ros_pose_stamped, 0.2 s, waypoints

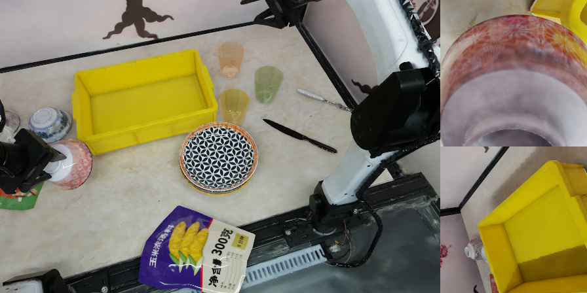R 403 -241 324, 55 56 -62, -35 -52 -78, 45. L 237 243 177, 29 -26 -92, 49 -79 37, 44. Camera -112 -12 711, 48 -15 -87, -29 -96 0
right_pose: {position: {x: 0.4031, y: -0.2407, z: 0.3239}, orientation: {x: -0.851, y: 0.292, z: -0.186, w: 0.395}}
right_gripper: {position: 0.0453}
left_pose: {position: {x: 0.2373, y: 0.2428, z: 0.1771}, orientation: {x: 0.940, y: 0.278, z: 0.103, w: 0.167}}
left_gripper: {position: 0.0439}

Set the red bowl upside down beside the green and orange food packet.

right_pose: {position: {x: 0.3958, y: -0.2377, z: 0.3044}, orientation: {x: -0.856, y: 0.305, z: -0.137, w: 0.395}}
right_gripper: {position: 0.0464}
left_pose: {position: {x: 0.2321, y: 0.2608, z: 0.1626}, orientation: {x: 0.967, y: 0.235, z: 0.049, w: 0.080}}
left_gripper: {position: 0.0000}
